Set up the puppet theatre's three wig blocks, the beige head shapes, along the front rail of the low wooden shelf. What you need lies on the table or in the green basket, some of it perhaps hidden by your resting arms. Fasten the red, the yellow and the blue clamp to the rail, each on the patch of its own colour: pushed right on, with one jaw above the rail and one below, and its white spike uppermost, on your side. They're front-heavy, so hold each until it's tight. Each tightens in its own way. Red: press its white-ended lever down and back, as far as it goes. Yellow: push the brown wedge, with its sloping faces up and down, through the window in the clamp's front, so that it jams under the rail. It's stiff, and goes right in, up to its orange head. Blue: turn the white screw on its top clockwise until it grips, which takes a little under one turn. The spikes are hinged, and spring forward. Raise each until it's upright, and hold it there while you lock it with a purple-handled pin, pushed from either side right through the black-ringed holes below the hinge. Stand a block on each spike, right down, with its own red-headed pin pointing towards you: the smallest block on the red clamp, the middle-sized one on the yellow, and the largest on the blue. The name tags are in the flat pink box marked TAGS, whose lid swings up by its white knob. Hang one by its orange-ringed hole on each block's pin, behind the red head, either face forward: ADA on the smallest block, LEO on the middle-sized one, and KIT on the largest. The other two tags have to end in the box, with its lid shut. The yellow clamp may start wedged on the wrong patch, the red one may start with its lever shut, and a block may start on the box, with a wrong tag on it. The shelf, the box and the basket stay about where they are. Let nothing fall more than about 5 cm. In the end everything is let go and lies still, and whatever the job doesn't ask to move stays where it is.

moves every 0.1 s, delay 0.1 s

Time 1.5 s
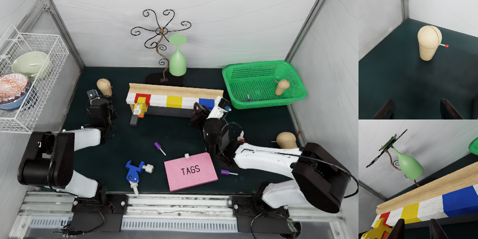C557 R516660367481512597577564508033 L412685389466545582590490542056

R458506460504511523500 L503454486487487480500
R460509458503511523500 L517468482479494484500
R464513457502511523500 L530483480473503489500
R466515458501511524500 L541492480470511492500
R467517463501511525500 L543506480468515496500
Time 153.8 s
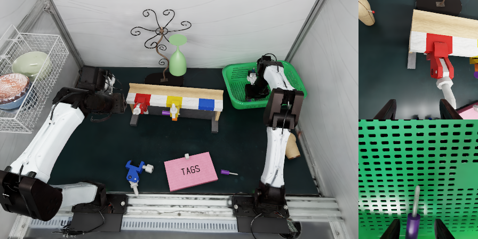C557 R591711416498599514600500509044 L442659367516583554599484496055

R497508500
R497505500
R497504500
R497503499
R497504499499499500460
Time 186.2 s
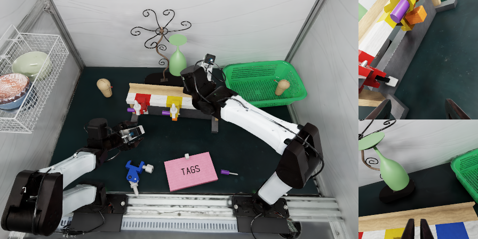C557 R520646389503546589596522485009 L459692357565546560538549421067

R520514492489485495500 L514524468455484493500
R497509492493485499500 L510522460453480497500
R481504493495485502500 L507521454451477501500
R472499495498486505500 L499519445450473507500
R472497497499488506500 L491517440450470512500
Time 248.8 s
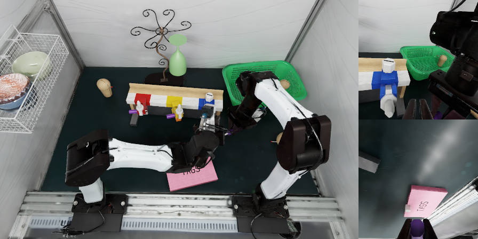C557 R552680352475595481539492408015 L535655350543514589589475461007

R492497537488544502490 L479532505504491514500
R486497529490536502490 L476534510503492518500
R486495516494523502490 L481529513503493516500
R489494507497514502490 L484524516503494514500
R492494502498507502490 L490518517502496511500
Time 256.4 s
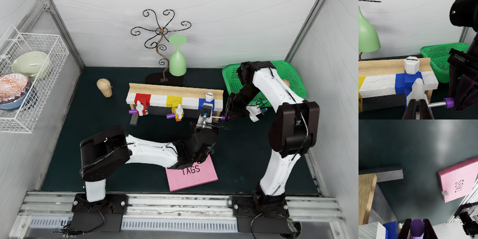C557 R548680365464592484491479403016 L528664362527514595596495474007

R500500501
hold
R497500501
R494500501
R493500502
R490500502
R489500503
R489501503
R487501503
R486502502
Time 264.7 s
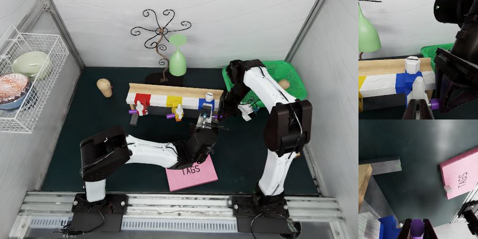C557 R541680366466593484488478403016 L528664362527513595596494474007

R503501499
R503501499
R503501499
R500500500
R497500500
R496500500
R493500500
R490500500
R489500501
R490500502
R490501502
R490501502
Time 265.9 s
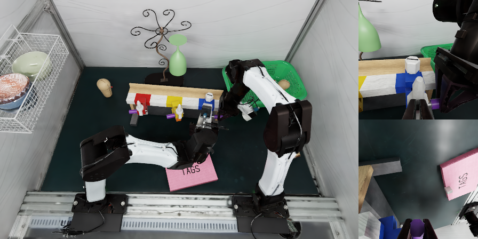C557 R541680366468593484486479403016 L528664362527513595596494474007

R490501502
R490501502
R490501502
R490501502
R491502502
R491502502499500503490
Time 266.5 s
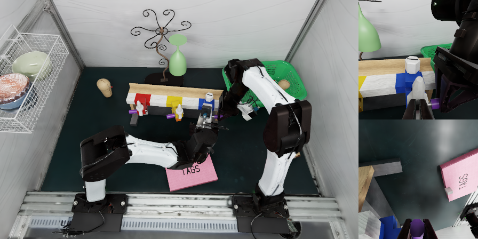C557 R541679366470594484486479403016 L528664362527513595596494474007

R491502502499500503490
R500500500500500500490
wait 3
R504500500
R509500500
R514499499
R519499498
R522499497
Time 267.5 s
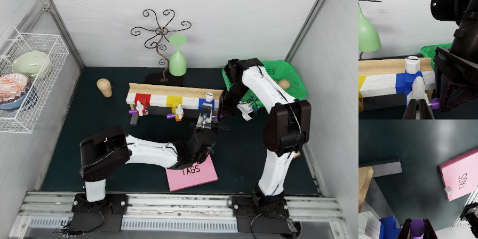C557 R541679366469594483486478403016 L528664362526514595596495474007

R527498496
R531498495
R535497495500500496490
R537496495501501495490
R537496495501500495490
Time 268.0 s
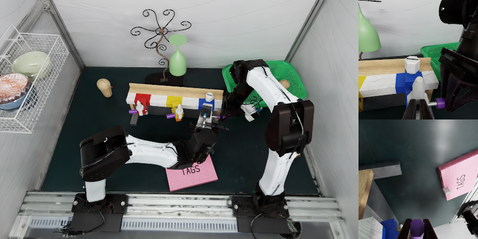C557 R544680366466592482487477404015 L528664362527514595596495474007

R530496496502500496490 L498498495
R519495496 L497497490
R507492494 L494497484
R503491493501498502490 L492495480
R502491493501498503490 L491492479500498497500
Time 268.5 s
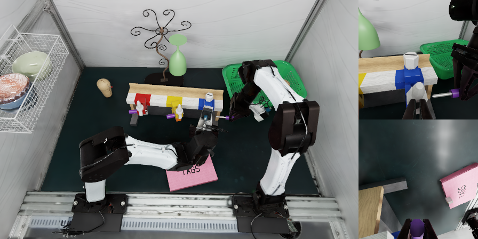C557 R553681366472595483483478404016 L528666359528515595596497472007

R501491493501498503490 L490487482501497496500
R501491494501498503490 L489485485502497495500
R500492495 L490486490502497495500
R500496497 L490488493502496495500
L491491493501496496500
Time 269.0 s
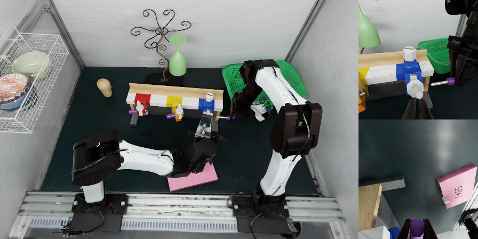C557 R553679364472595484486479403016 L526665353529516594596497471007

L492494491501496497500
L492495489501497497500
L491495489501497498500
L491496493501497498500
L492495496501497498500
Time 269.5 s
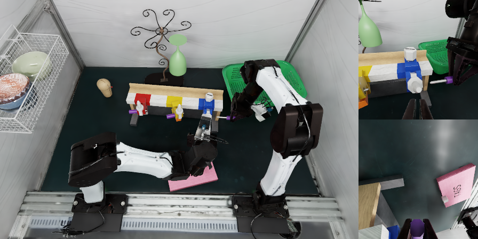C557 R553679364471594484486479403016 L526664350528515595596496472007

L492496498501497498500
L493497499501497498500
L493497499501497498500
L494496498501497498500
L495496499
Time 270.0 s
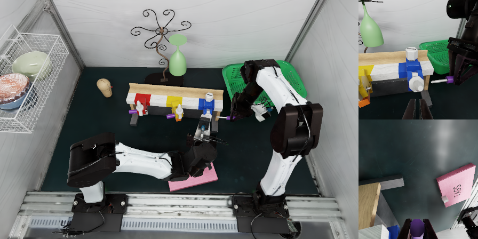C557 R553679364471594484486479403016 L525664350527515595596496473007

L497496499
L498498500
hold
hold
hold
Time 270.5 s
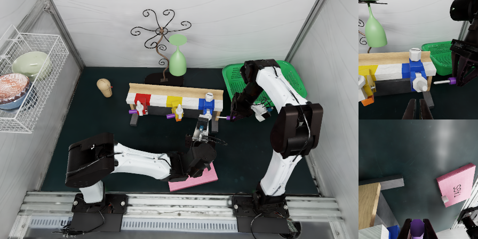C557 R553679364471594484486479403016 L523663350525514596597495475007

hold
hold
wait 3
L502507501499502502500
L503513503498503503500
L505519505497504504500
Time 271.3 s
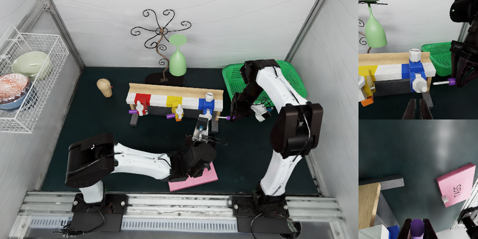C557 R553679364471594484486479403016 L523663350526514596597494475007

L507522507497505505500
L509524510497505505500
L509526514497504505500
L507524513497503505500
R499502502500499502490 L507520512498503505500
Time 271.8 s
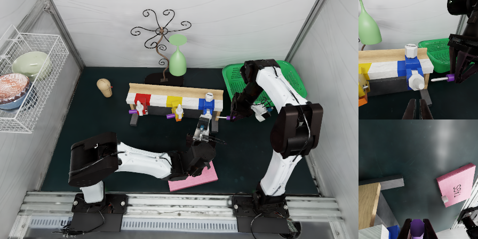C557 R553679364471594484486479403016 L525666351529516594596495471007

R498504503501498504490 L508515512499503504500
R497504503501498505490 L507514512499502504500
R494503502501497504490 L507513511499502504500
R490501502501497504490 L507510510499502503500
R488501501501498503490 L507508510500502503500
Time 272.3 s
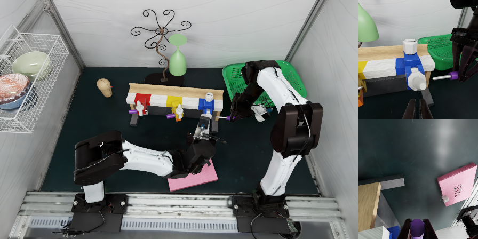C557 R553680365468593484487479403016 L526669353530518594595496470007

R488501501501498502490 L507507511
R489501501 L507507510
R491500500 L507506508
R494500500 L507506507
R495500501 L507506506
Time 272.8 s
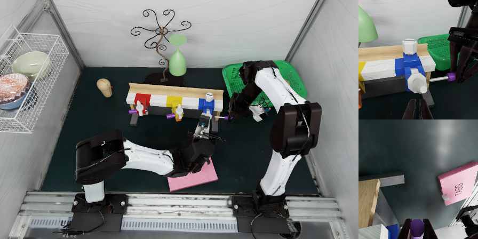C557 R551680365467593484489480403016 L526670355531518593595497469007

R495500500 L506506507
R496500500 L506506506
R496500500 L505505505
R497499500 L503503503
L502501501
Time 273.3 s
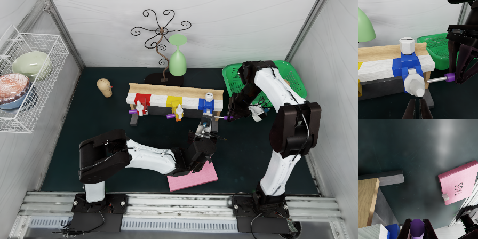C557 R550680365467593484489480403016 L527671356531519593595499469007

hold
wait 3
R497500502501499500490 L499496501500499499500
R494500503501498500490 L499493501500499498500
R494500503 L499489502501499497500
R496499503 L498488502501499497500
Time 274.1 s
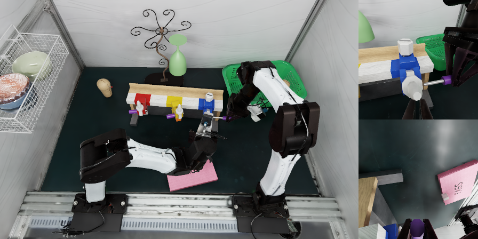C557 R549680365467593483490479403016 L528671356531518593595498468007

R499497503 L497483504501499496500
R500497503 L497479504502499494500
R500497503 L497478504502499494500
R500497502 L497476506502498494500
R500498502 L497474508502497493500
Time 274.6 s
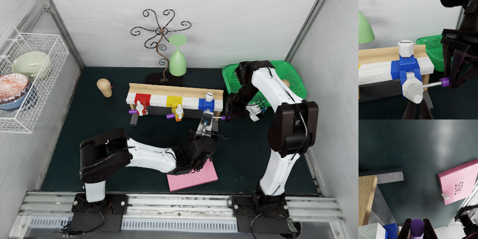C557 R548680365467593484491480403016 L528670357531518593595498468007

L497475511502497493500
L496480512502497495500
L495484510501497496500
L495487511501497496500
L495490512501496497500
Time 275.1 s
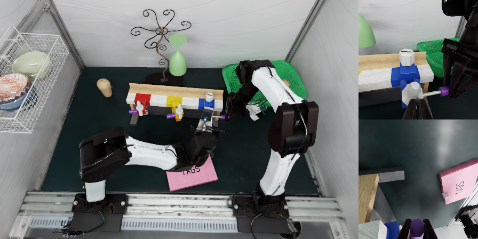C557 R548680366467593484491480402016 L529666360531516594595494470007

L495492511501496498500
L495494509501497498500
L495497506500497499500
L494498505
L494498505
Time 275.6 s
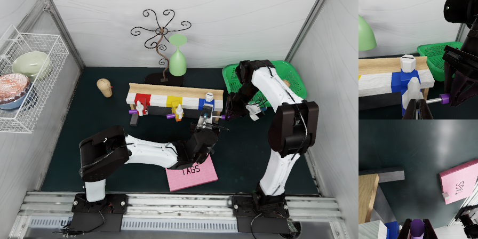C557 R548680366467593484491480402016 L529664362530515594595493471007

L495498505
L495499504
L495500503
L496501501
L496502501
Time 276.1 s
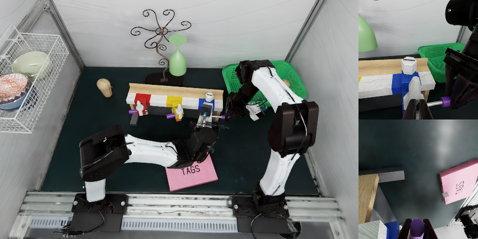C557 R548680366467593484491480402016 L529664362529514595596492472007

L496501501
L496501501
L496502501
R501501499 L496501501
L497501501
R498501499 L498502500
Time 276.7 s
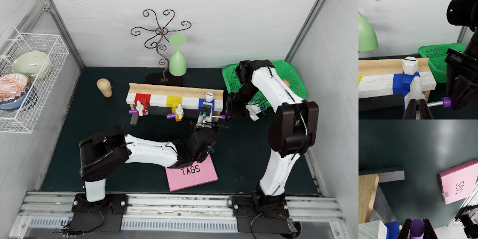C557 R548680366467593484491480402016 L528664363528514595596492473007

R494501499 L498501500
R493501499
R491501500
R490501501
R491501502
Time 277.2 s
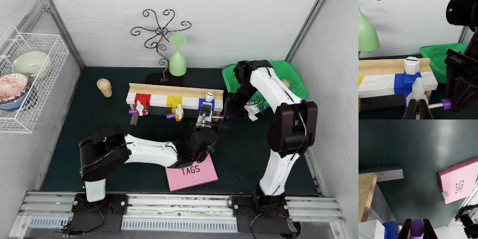C557 R547680366467593484491480402016 L528664363528514595596492473007

R490501501
R489501501
R490501501
R490501501
R489501501
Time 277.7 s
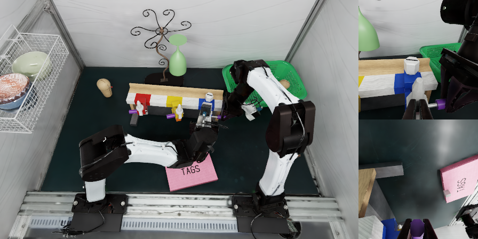C557 R544680366467593484491480402016 L528664363528514595596492473007

R489501501
R489501501
R489501501
R490501501
R489502501
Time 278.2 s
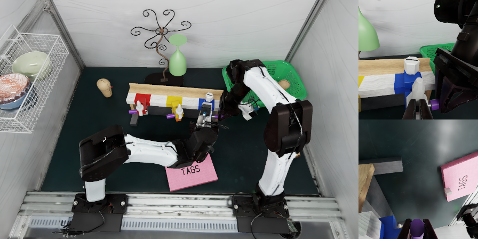C557 R541680366467593484491480402016 L528664363528515595596492473007

R489502501
R489502501
R492501501
R494501500
R496501500
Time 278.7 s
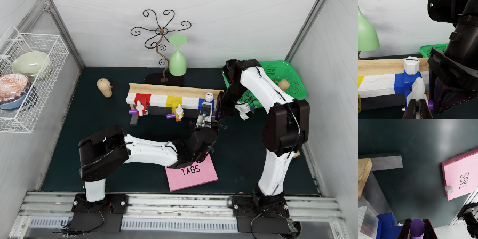C557 R538680367467593484491480402016 L528664363528515595596492473007

R497501500
R497501500
R497501500
R497501500
R497501500
R498501500
hold
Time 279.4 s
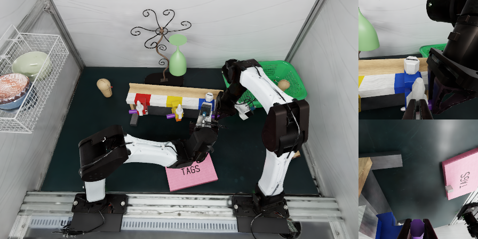C557 R538680367467593485491481402016 L528664363528515595596492473007

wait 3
R499501500500500501514
R499501500500500501514
R499501500500500501512
hold
R504499500
R504500499
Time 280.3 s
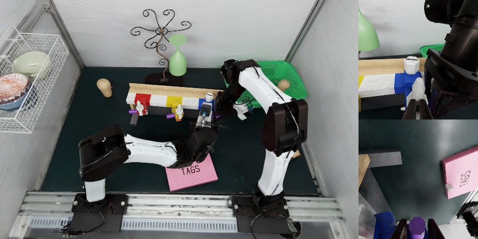C557 R536680367466593484491480402028 L528664363528515595596492473007

R504500499
R503499499
R506487502501499499500
R508474505502499499500
R506456508510495500507
R502446507516490499507
